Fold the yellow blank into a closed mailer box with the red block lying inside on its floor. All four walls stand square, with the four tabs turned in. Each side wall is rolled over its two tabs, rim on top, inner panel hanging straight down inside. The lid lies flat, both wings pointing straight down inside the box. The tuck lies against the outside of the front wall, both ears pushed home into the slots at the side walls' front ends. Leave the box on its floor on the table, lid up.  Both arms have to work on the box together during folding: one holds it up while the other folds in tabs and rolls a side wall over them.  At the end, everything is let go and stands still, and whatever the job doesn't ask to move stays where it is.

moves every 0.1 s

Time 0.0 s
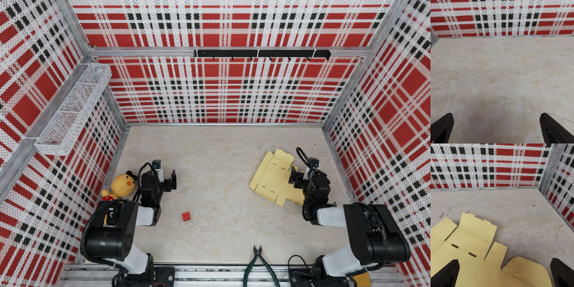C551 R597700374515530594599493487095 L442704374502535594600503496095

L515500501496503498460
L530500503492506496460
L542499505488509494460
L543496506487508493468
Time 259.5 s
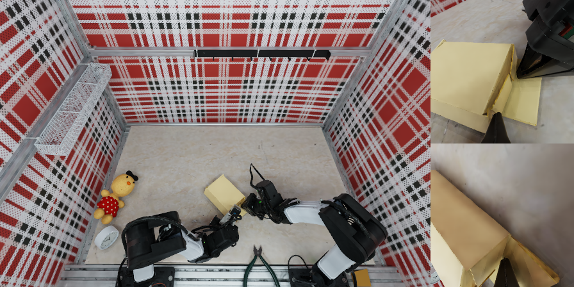C551 R529726341444576533568565465000 L515719331536548580582524448000

R536538471486503482500 L489506493499500505500
R537538471486503482500 L490507494499500505500
R537538471486503482500 L491509495499500505500
R537539471486503482500 L491509495500500505500
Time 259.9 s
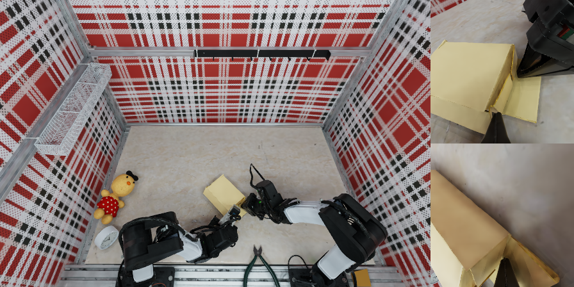C551 R529726341444576533568565465000 L514719330537548580582524448000

R537539471486503482500 L491509495500500505500
R537538471486503482500 L491509495499500505500
R537538471486503482500 L492508496500500504500
R536538471486503482500 L494506498500499503500
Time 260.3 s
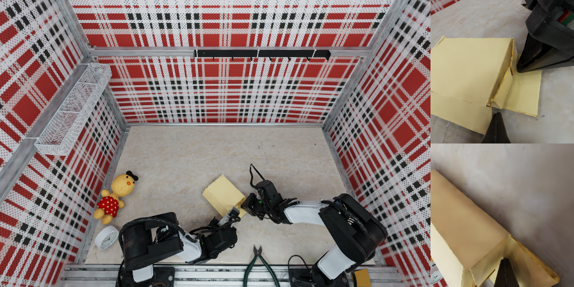C551 R529726341444576533568565465000 L513720329536549579581525447000

R537539471486503482500 L495504499
R537539471486503482500 L497502501
R537539471486503482500 L497502501
R536538471486503482500 L497502501
R537538471486503482500 L497502501
R537539471486503482500 L497502501
R537539471486503482500 L497502501
R537538471486503482500 L497502501
R537538471486503482500 L498502501
R537538471486503482500 L498502501
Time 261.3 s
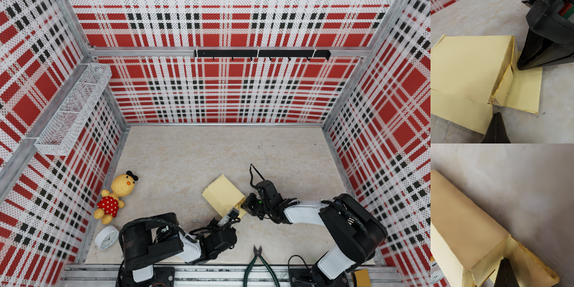C551 R529726341444576533568565465000 L513720329536549579581526447000

R537539471486503482500 L498502500
R537538471486503482500 L498501500
R536538471486503482500
R536539471486502482500
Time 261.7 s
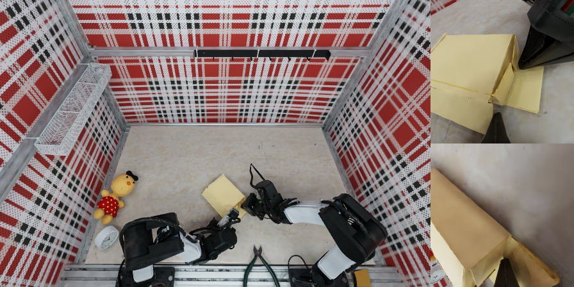C551 R529726341444576533568565465000 L512720329535549580581527448000

R537539471486503482500
R537539471486503482500
R536539471486502482500
R537539471486503482500
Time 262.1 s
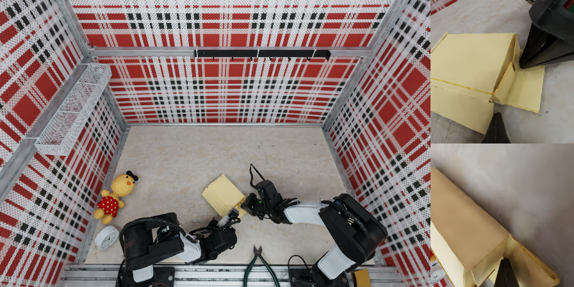C551 R529726341444576533568565465000 L512721329535550580581527448000

R537539471486503482500
R536539471486502482500
R536539471486502482500 L500498500
R536539471486502482500 L499496499
R536538471486502482500 L498494499
R536539471486502482500 L498491499
R536539470486502482500 L500487499
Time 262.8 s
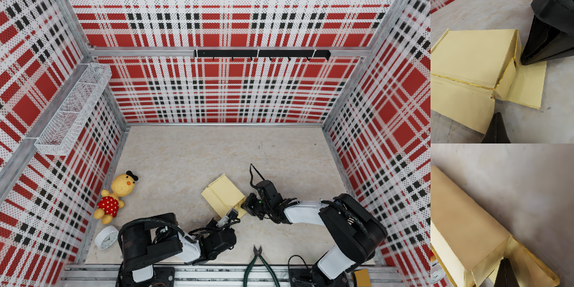C551 R529726341444576533568565465000 L511721329534551579580528448000

R536539470486502482500 L501484500
R537539470486502482500 L503481501
R537539471486503482500 L504479502
R537539471486503482500 L506477503501500497500
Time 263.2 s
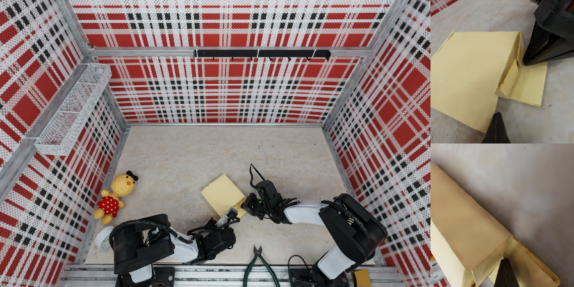C551 R529726341444576533568565466000 L510718328533551579580529448000

R536539470486502482500 L508475504501500497500
R536539470486502482500 L510473505501500496500
R537539470486502482500 L511470506501500495500
R537539471486503482500 L512469508501500494500
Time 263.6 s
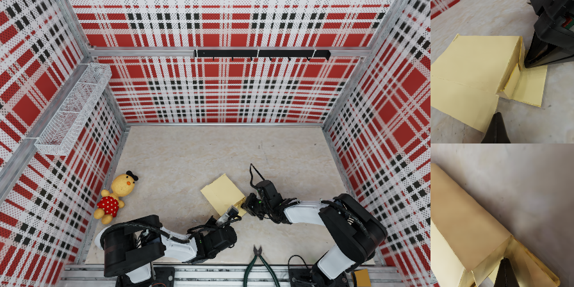C551 R529726341444576533568565466000 L509715328532553579579531447000

R537539471486503482500 L514468509502500494500
R536539470486502482500 L515469509502501494500
R537539470486502482500 L515469509502501494500
R537539471486503482500 L514472508502501493500
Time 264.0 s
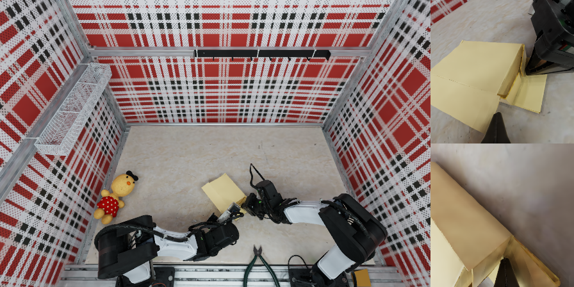C551 R529726341444576533568565466000 L511711329531553579580531448000

R537539470486502482500 L513475507502501493500
R536539470486502482500 L512479506502501493500
R536539470486502482500 L512480505502502493500
R536539470486502482500 L512480505502502493500
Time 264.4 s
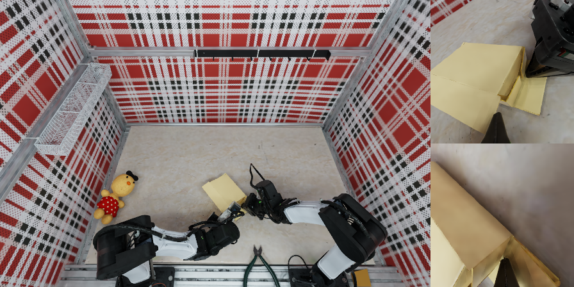C551 R529726341444576533568565466000 L511710330531553579580531448000

R537539471486503482500 L512480505502502493500
R537539471486503482500 L511482505501501494500
R537538471486503482500 L509487503501501495500
R537539470486502482500 L506494501500501497500
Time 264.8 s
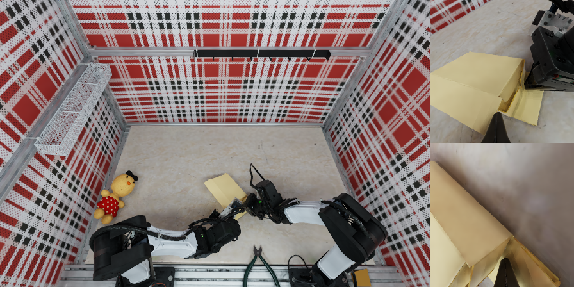C551 R529726341444576533568565466000 L513705331533550580581528449000

R537539470486502482500 L503500499
R536539470486502482500 L503501498
R536539470486502482500 L503501498
R536539470486502482500 L503501498
R537539470486503482500 L502501498
R537539471486503482500 L502501499
R537538471486503482500 L502501498
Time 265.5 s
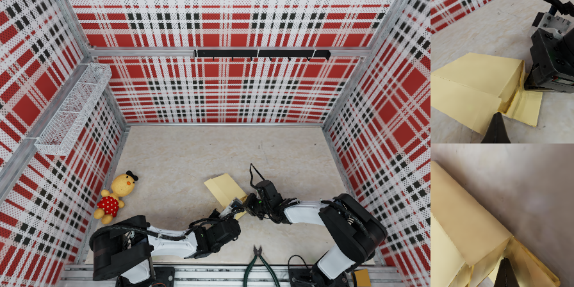C551 R529726341444576533568565466000 L513705332534549580581528449000

R537539471486503482500 L502501498
R537539470486502482500 L501501498
R537539471486503482500 L501502498
R537539470486503482500 L501502498
R536539470486502482500 L501502498
R537538471486503482500 L501502498
R537539471486503482500 L501502498
R537538471486503482500 L501502498
R537538471486502482500 L500502499
R537539471486503482500 L500502499
R536539470486502482500
R533536472487502483500 L499501494
R531533475488502485500 L498501489
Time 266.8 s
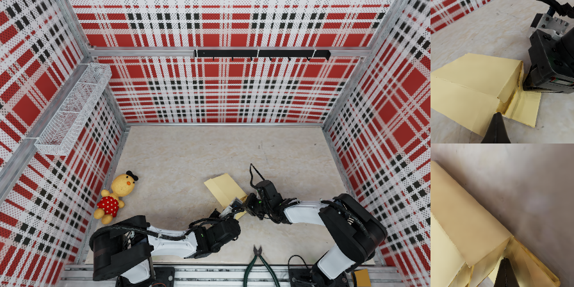C551 R529726341444576533568565466000 L514705331535549580581527448000

R529530477489502486500 L490500486
R526527480490502487500 L482498485
R523524481491502489500 L475495487
R522523483492502490500 L475494489501497501500
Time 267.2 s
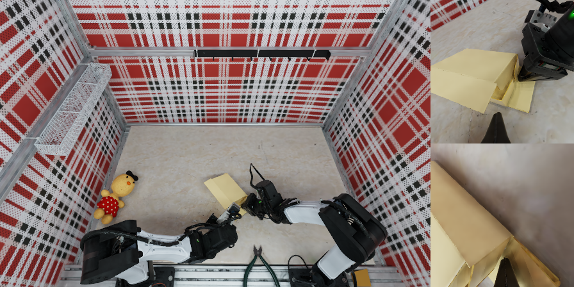C551 R529726341444576533568565466000 L511704326537550578580525446000

R520520485493502491500 L478498496496495495526
R517518487494501492500 L480501504492493489526
R514515489495501493500 L484504508488493483518
R511512491496501495500 L486505509486493480500
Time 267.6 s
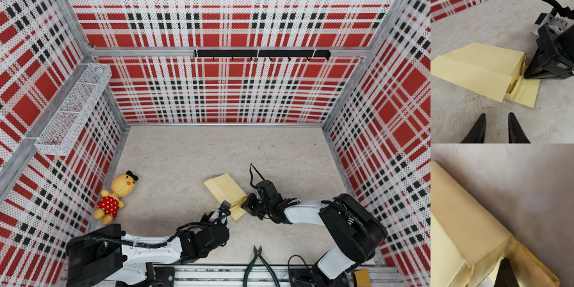C551 R529726341444576533568565466000 L505703327538551577585513449026

R512512491496501495500 L491503508485495478500
R512512491496501495500 L495500507485496476500
R512512491496501495500 L496499507485496475500
R512512491496501495500 L497500506485496474500
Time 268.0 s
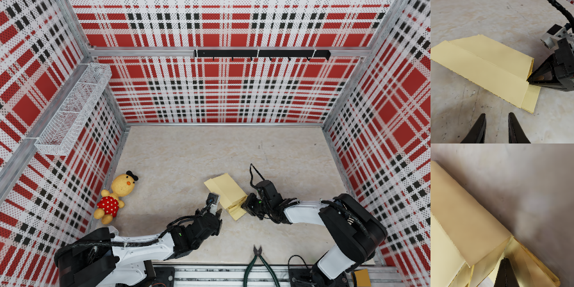C551 R529726341444576533568565466000 L502704330544553573589487456026

R512512491496501495500 L497500506484497474500
R512512491496501495500 L498499506484497474500
R512512491496501495500 L498497506485497473500
R512512491496501495500 L500497505485497473500
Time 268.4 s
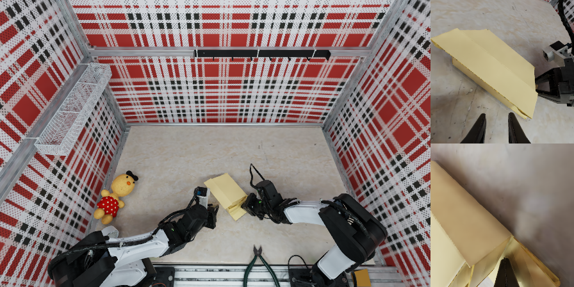C551 R529726341444576533568565466000 L499705334552553567585460466026

R512512491496501495500 L499497505485497473500
R512512491496501495500 L500495506486497473500
R512512491496501495500 L499494506486497473500
R512512491496501495500 L499495506486497473500
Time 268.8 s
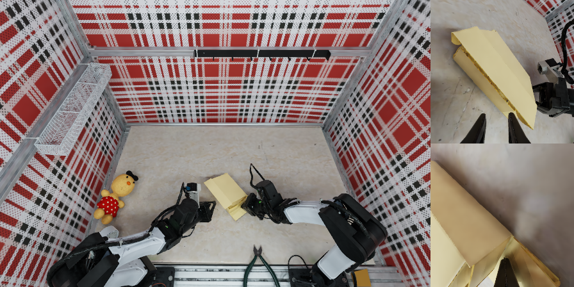C551 R529726341444576533568565466000 L496705337559549564574436480026

R512512491496501495500 L499496506486497473500
R512512491496501495500 L499497505485498474500
R512512491496501495500 L499496506486498473500
R512512491496501495500 L499494507486498473500
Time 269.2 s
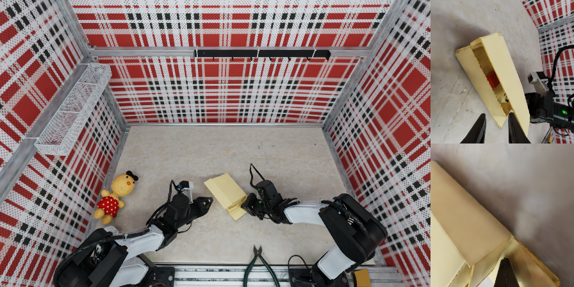C551 R529726341444576533568565466000 L494706340566543561558419496026

R512512491496501495500 L500494506487498474500
R512512491496501495500 L500492505489498476500
R512512491496501495500 L501491503492499479500
R512512491496501495500 L500491504492499481500
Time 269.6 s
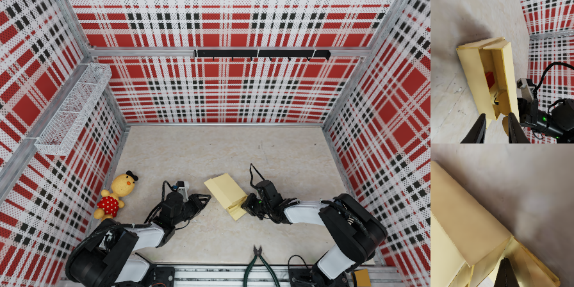C551 R529726341444576533568565466000 L492706342571537559540409509026

R512512491496501495500 L499492504492499481500
R512512491496501495500 L498493505492498482500
R512512491496501495500 L499495502495499487500
R512512491496501495500 L501494500498500491500
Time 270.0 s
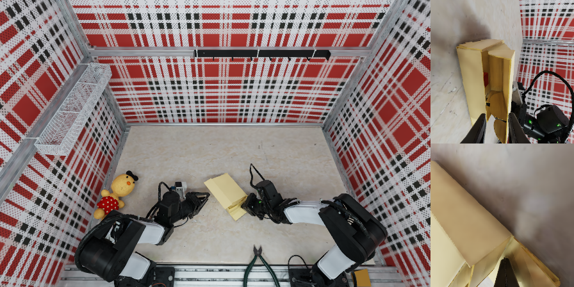C551 R529726341444576533568565466000 L492705344574531559526405518026

R512512491496501495500 L502493499500501494500
R512512491496501495500 L501496499500501497500
R512512491496501495500
R512512491496501495500
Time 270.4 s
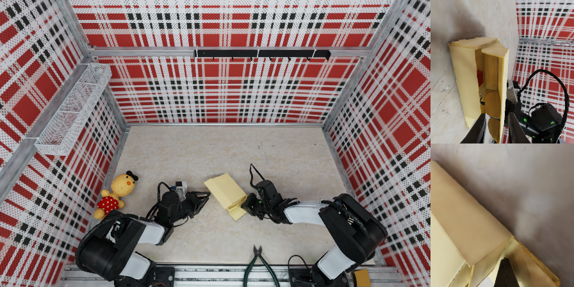C551 R529726341444576533568565466000 L492704344576529559523404517026

R512512491496501495500
R512512491496501495500
R512512491496501495500
R512512491496501495500
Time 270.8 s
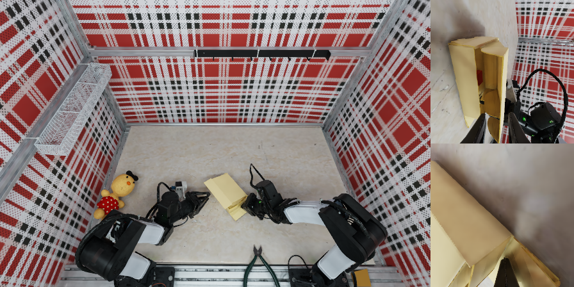C551 R529726341444576533568565466000 L492704344576528558523404517026

R512512491496501495500
R512512491496501495500 L506501507
R512512491496501495500 L511502512
R512512491496501495500 L514500514
R512512491496501495500 L515494517503499499500
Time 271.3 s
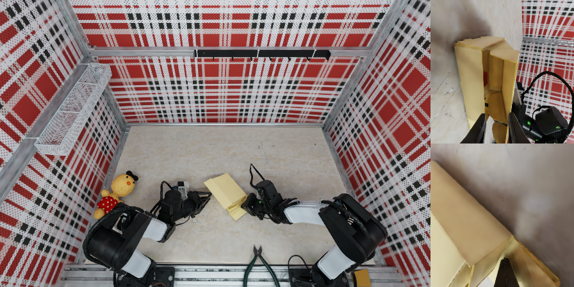C551 R529726341444576533568565466000 L494707345576531557524405520026

R512512491496501495500 L514491515504499498500
R512512491496501495500 L512492515503498499500
R512512491496501495500 L509493512503498499500
R512512491496501495500 L508492511503498499500
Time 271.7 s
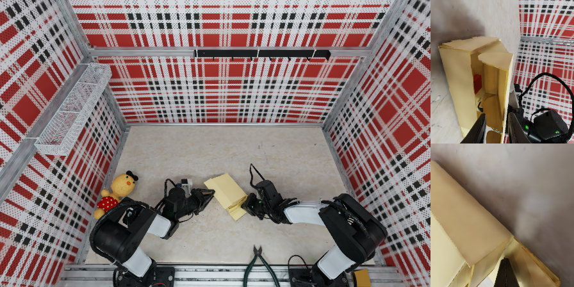C551 R529726341444576533568565466000 L497706348577530557523405519026

R512512491496501495500 L508495511
R512512491496501495500 L509495511
R512512491496501495500 L510494512
R512512491496501495500 L508494510503498500500
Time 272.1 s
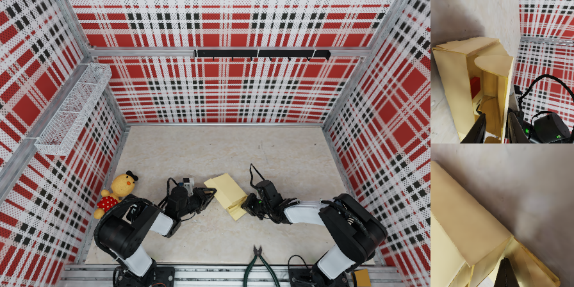C551 R529726341444576533568565466000 L499707349577530557523405519026

R512512491496501495500 L506494509
R512512491496501495500 L504494507
R512512491496501495500 L503494507502498500474
R512512491496501495500 L504494506502499500474
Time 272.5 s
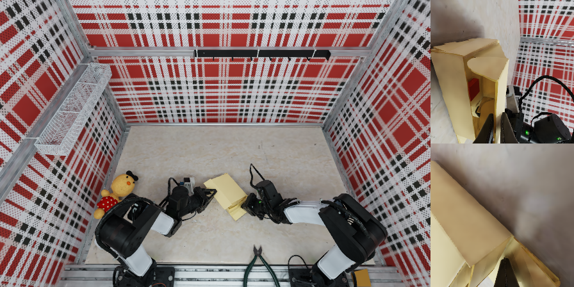C551 R529726341444576533568565466000 L500706350577529557523404518006

R512512491496501495500 L504494506502499500491
R512513491496501494500 L502497505
R512513491496501494500 L500499503
R512512491496501495500 L499501502
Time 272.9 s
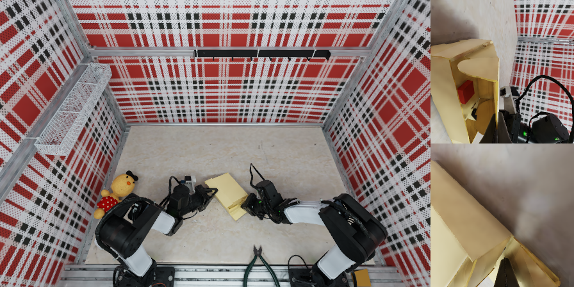C551 R529726341444576533568565466000 L501705351577528558523404516002

R512512491496501495500 L499501501
R512512491496501495500 L499501501
R512512491496501495500 L499502501
R512513491496501494500 L499502501
R512512491496501495500
R512512491496501495500
R512512491496501495500 L499502500
R512512491496501495500
R512512491496501495500
R512512491496501495500
R508508493497501496500
R505504495498501497500
R502500497499500499500
R499496499500500500500
R501487496
R504477493
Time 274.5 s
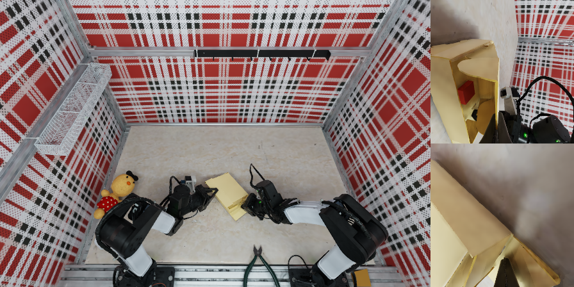C551 R529726340445577532569564465000 L501705351576529558523404518002

R506469490
R507461494
R501464503505501504500 L501497493503498500499
R497470510507501505500 L500497487503494500499
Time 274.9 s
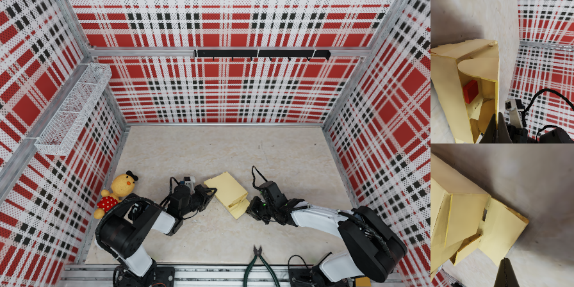C551 R533722333448582526572558461000 L500707351574530560522405521002

R493476515508501505500 L498497482503490500499
R491476518510501506500 L497493481503489499499
R490475517510501506500 L495489485504487498499
R490475515509501504500 L494488488505485498499
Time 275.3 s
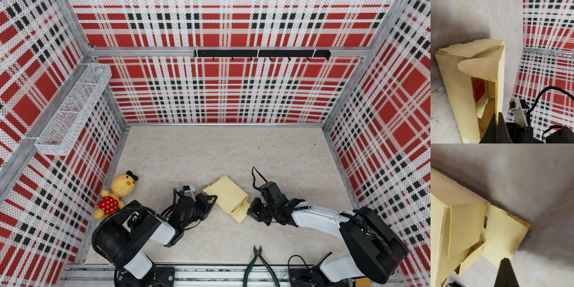C551 R534722332450583524573556460000 L500708344567533567522406524002

R491476512507500503500 L494488488505485498499
R492478509506500501500 L493487489505484498499
R492479512507501502500 L492488494505488498499
R493479511507501502500 L492489496504488498499
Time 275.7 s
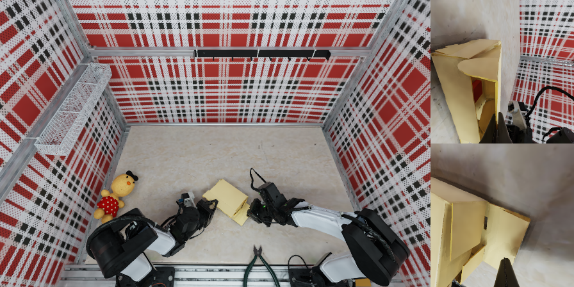C551 R534722330452585521575552460000 L500707339559531575519405525002

R493480512506501502500 L492493495503489499499
R492479513506501502500 L493493493503490499499
R491478515507501503500 L494494494503493499499
R491480514507502503500 L493494495503493499499
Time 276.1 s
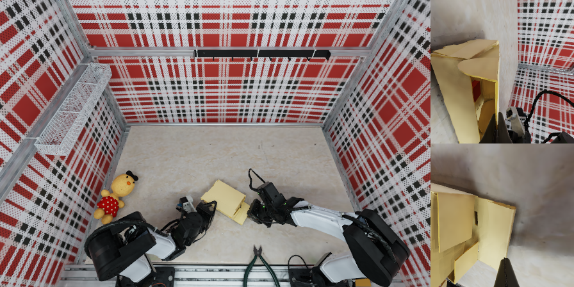C551 R534722328455587519577549459000 L499706338552530580517405525002

R492481513507502503500 L494495494502492499499
R492481512507501503500 L495495491502492499499
R491480513507501503500 L495495492502493500499
R491479515508501504500 L494495496502495500499
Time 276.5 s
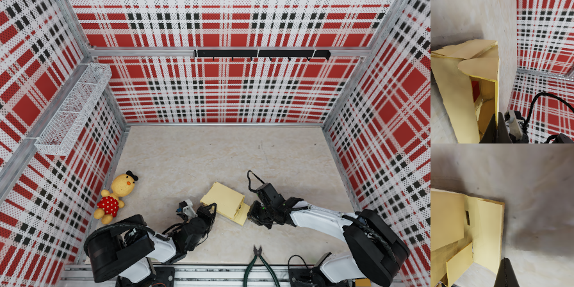C551 R535722326457589517578546458000 L499706335547530583515405526002

R490479517509502505500 L494496499502496500499
R490479518509502506500 L496496500
R490479518509502506500 L498496499
R490479518509501506500 L499497498
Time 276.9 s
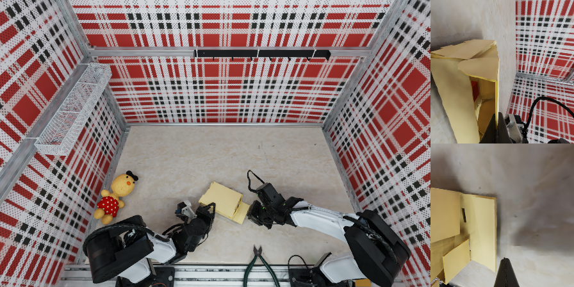C551 R535721327457588518578547459000 L498706335544529585514404526002

R490481517508501505500 L499497498
R492487514506501504500 L500498499
R496494508504501502500 L500498499
R499499503 L501498500
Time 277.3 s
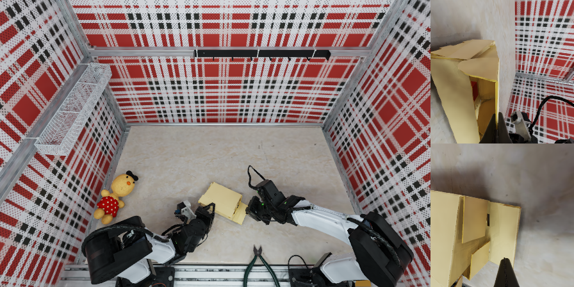C551 R532717331454585524576552461000 L497706335544529585514404525002

L501498500
hold
R501501499
R501501498
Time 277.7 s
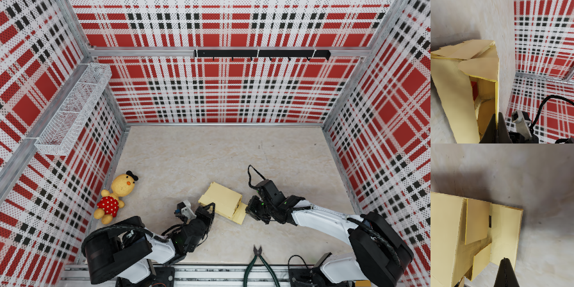C551 R532717331454585525576553461000 L497705335544529585515404525002

R501502498
R501502498
R501502498
R501502498
R501502498
R501502498
R501502498
R501502498
R501502498
R501501499
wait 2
R493503497500499500500
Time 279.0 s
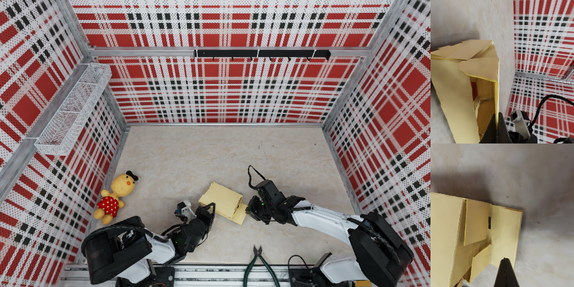C551 R532717331454585525576553461000 L498705335544528585515404524002

R485506494
R478509493500498500500
R476512495
R484509500
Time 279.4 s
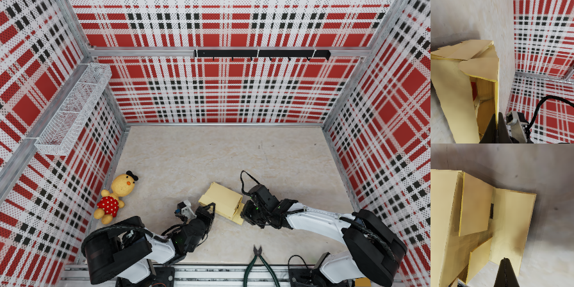C551 R527720327454586522578551463000 L498705335544528585515404524002

R489507506
R492507511
R494510512
R497511511
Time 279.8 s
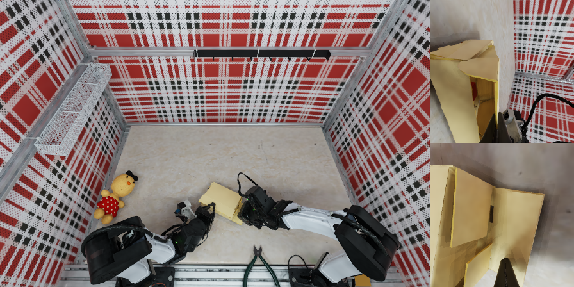C551 R525722328454586523577552463000 L498705335544528585515404524002

R498510511
R499510509
R500510508
R502510505
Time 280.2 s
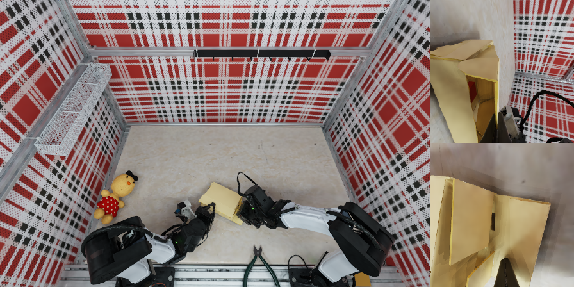C551 R525724330453585524576553463000 L498705335544528585515404524002

R502510502
R504511501
R504512500
R503511500
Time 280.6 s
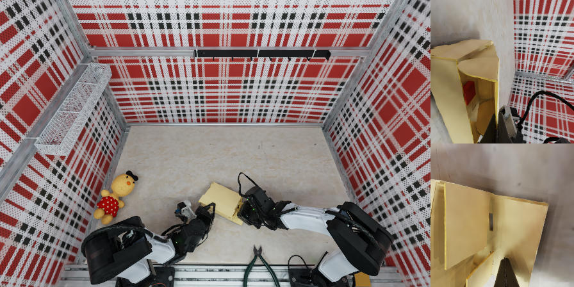C551 R525725330453585525576553463000 L498705335544528585514404524002

R502509501
R502508501
R502507501
R502507501
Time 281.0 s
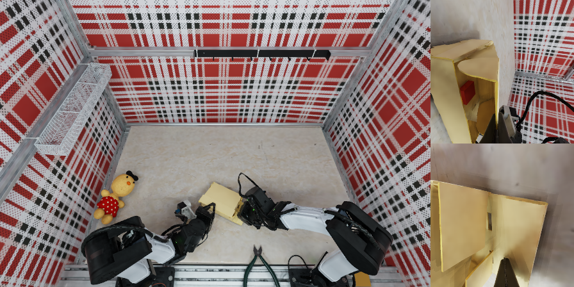C551 R525725330453585525576553463000 L498705335544528585514404524002

R502507501
R502506500
R502505499
R503504499
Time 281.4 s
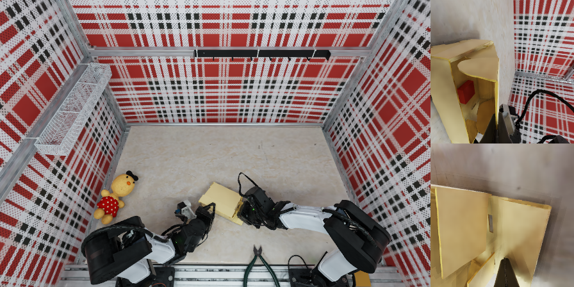C551 R525726330452584525576554463000 L498705335544528585514404524002

R503504498
R503504498
R503504498
R503504498
R503504498
R503503498 L499497499497500501499
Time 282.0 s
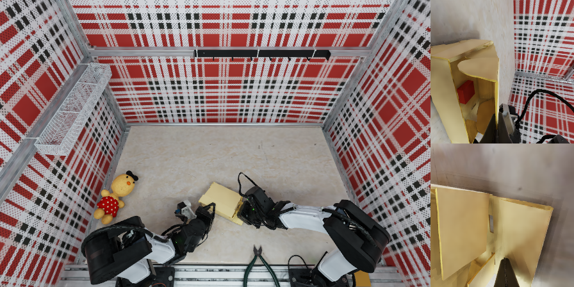C551 R525726330452584525576554464000 L498705335544529585514404525002

R503503498 L498494497495500503499
R503504498 L499490497492500505499
R504504498 L500490497489501507499
R504503498 L502490503484501509499
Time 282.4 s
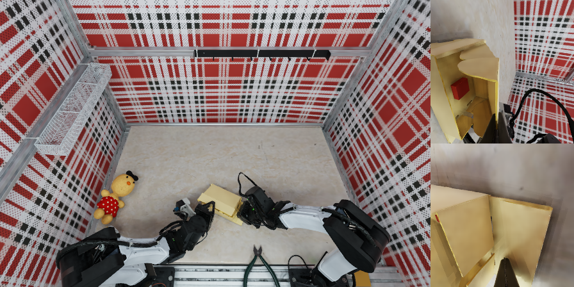C551 R524726330451584525576554464000 L497699335543534584516406529002

R504503498 L505489507479501511499
R504504498 L508487512476501512499
R504504498 L509488513475502513499
R504503498 L509492513474503513499
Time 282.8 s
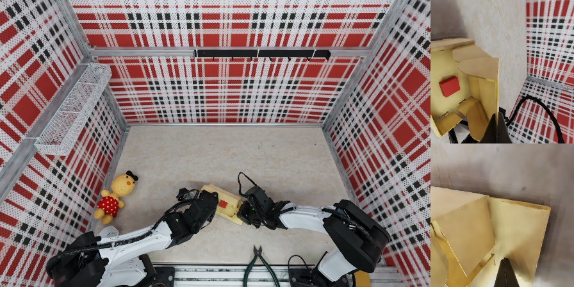C551 R524726330451584525576555464000 L500691341538553576524415547002

R504503498 L510494514474503513499
R504503498 L511495515474503512499
R504503498 L511495516474503511499
R504503498 L511497517475502510499
